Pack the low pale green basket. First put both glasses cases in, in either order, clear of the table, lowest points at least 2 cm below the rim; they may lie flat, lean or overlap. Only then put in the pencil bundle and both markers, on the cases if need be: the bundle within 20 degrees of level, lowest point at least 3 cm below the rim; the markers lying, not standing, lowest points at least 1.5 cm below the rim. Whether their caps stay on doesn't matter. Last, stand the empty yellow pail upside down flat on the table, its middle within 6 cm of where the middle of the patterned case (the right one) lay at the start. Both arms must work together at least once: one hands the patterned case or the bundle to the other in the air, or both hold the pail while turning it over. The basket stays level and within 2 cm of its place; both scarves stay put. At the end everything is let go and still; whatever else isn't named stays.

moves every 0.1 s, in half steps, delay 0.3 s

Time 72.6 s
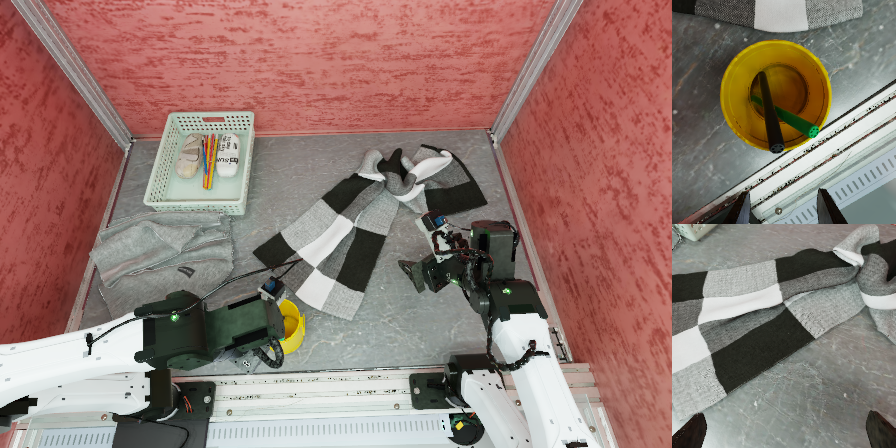C560 R544675338453564560581503559093 L467676292516596525583501445039

R489470514516494507500 L494504510506496506500
R489470514516494507500 L494504506504496506500
R489470514516494507500 L496502504
R489470514516494507500
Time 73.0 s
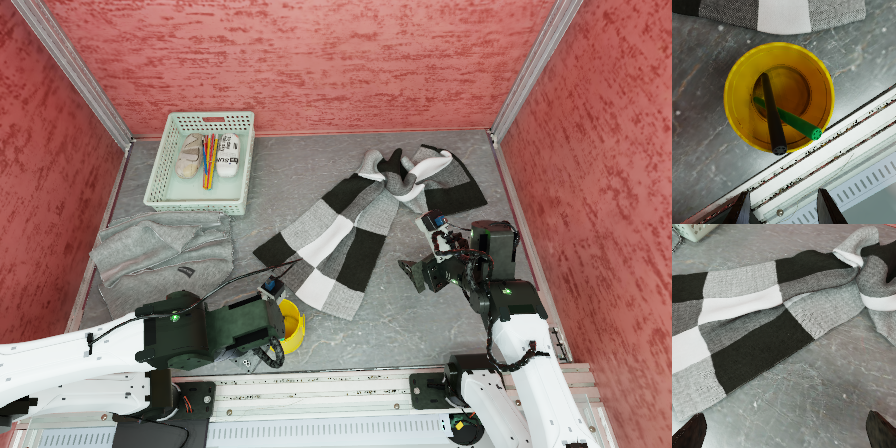C560 R544675338453564561580503559093 L467676292515595526584502446039

R489470514516494507500
R491474512514494505500
R494480508510496502500
R496488506508498500500
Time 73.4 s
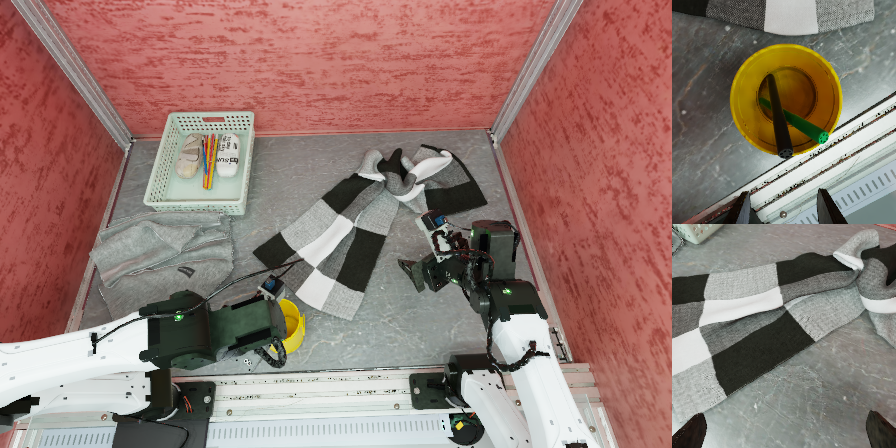C560 R544674338452563561580503560093 L466677293513595527585504447039

R498492504
R498492502
R498496502
hold
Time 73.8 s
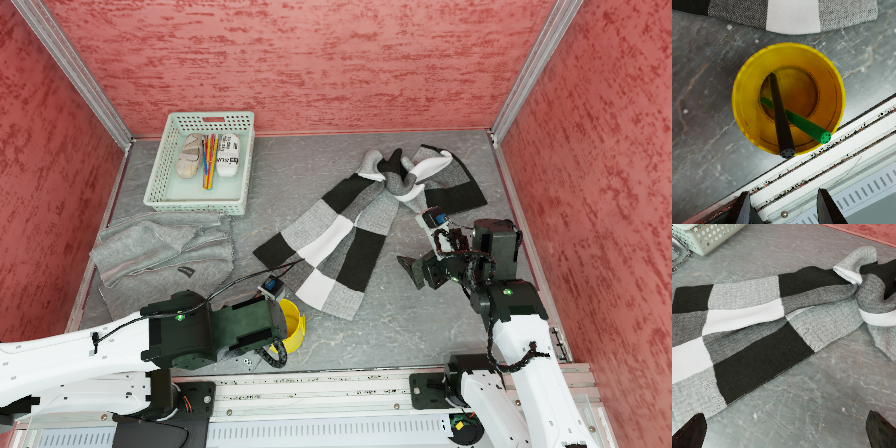C560 R543672339450559563579502561093 L466677293512595527585505447039

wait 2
L510504510494498508495
L517510519487494519495
L529520531477488529493
L530526537470486533495
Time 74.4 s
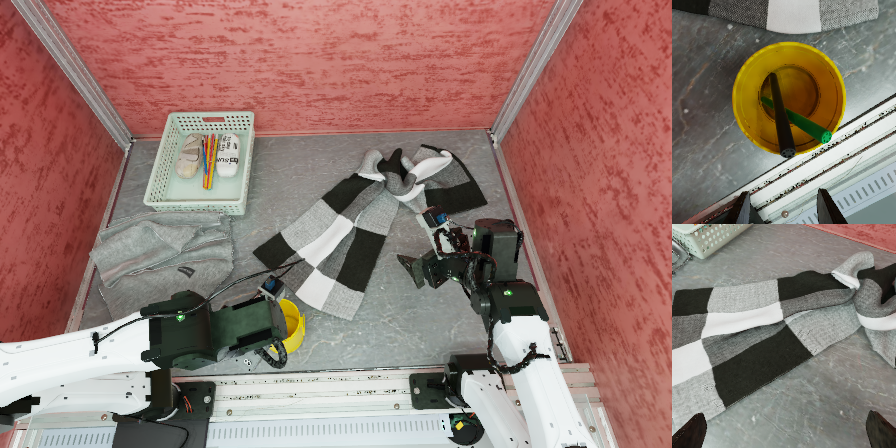C560 R543671340450558564579501561093 L466677293511596527585505447038

L524538539464484532493
L518546535460484532495
L505554522465490524500
L496560508473494515500
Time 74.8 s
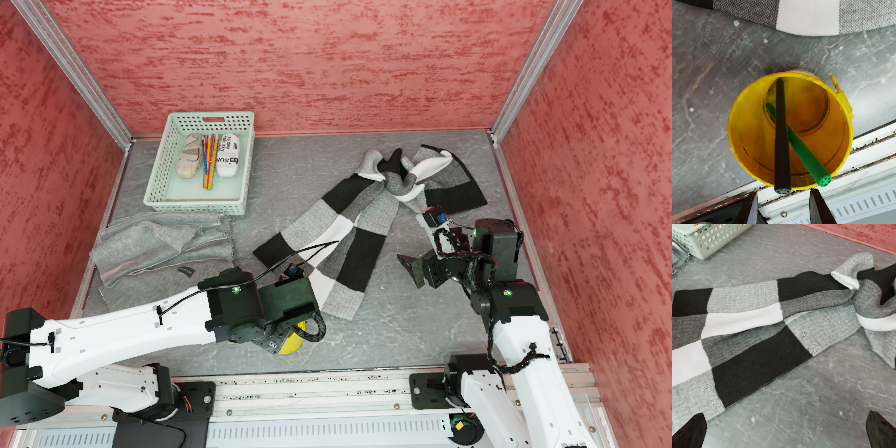C560 R543671340450558564579501561093 L471681300494598519587515453029

L486556495482498505500
L486556491488500499500
L492544494490500500500
L496540496492500498500
